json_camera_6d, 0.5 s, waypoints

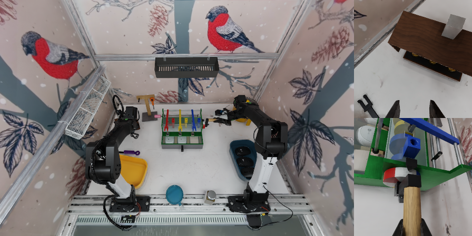R 250 13 926, -73 25 64, 0 -93 36, 18. L -322 69 903, -47 16 87, 74 -47 48, 35. Camera 848, -1 -66 -75
{"right": {"position": [0.250, 0.013, 0.926], "rotation": [-0.684, -0.262, -0.680, -0.002, -0.933, 0.361], "gripper": 0.018}, "left": {"position": [-0.322, 0.069, 0.903], "rotation": [-0.483, -0.870, -0.099, 0.742, -0.466, 0.482], "gripper": 0.035}}

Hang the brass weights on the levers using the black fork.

{"right": {"position": [0.251, 0.014, 0.927], "rotation": [-0.685, -0.263, -0.680, -0.002, -0.932, 0.362], "gripper": 0.004}, "left": {"position": [-0.324, 0.125, 0.889], "rotation": [-0.644, -0.699, -0.312, 0.334, -0.623, 0.707], "gripper": 0.036}}
